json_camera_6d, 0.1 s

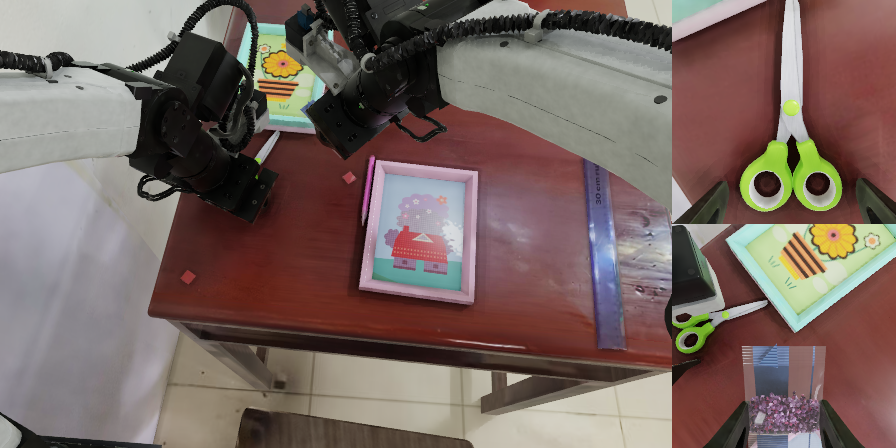R 4 -121 577, -32 7 95, 71 -65 29, 49. L -136 -44 633, 13 22 97, 89 40 -22, 90. Camera 564, -3 -43 -90
{"right": {"position": [0.004, -0.121, 0.577], "rotation": [-0.632, -0.759, -0.156, 0.707, -0.647, 0.285], "gripper": 0.049}, "left": {"position": [-0.136, -0.044, 0.633], "rotation": [0.434, -0.889, 0.143, 0.891, 0.400, -0.215], "gripper": 0.090}}

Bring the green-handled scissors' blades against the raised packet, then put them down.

{"right": {"position": [0.004, -0.121, 0.577], "rotation": [-0.632, -0.759, -0.157, 0.707, -0.647, 0.285], "gripper": 0.038}, "left": {"position": [-0.137, -0.040, 0.638], "rotation": [0.432, -0.891, 0.137, 0.891, 0.399, -0.214], "gripper": 0.089}}
